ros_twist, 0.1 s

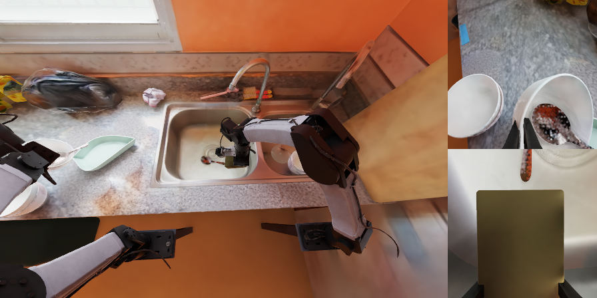R 319 -51 90, -1 -9 -100, 99 -13 0, 57. L 235 617 324, 24 78 -58, 92 -38 -12, 5. Camera 62 56 741, 44 -4 -90, -4 -100 2

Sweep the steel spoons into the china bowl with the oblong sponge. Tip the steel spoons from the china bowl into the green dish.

right_twist: {linear: {x: 0.000, y: 0.000, z: 0.000}, angular: {x: 0.00, y: 0.00, z: 0.00}}
right_gripper: {position: 0.016}
left_twist: {linear: {x: 0.026, y: -0.030, z: -0.004}, angular: {x: 0.58, y: 0.28, z: 0.02}}
left_gripper: {position: 0.000}
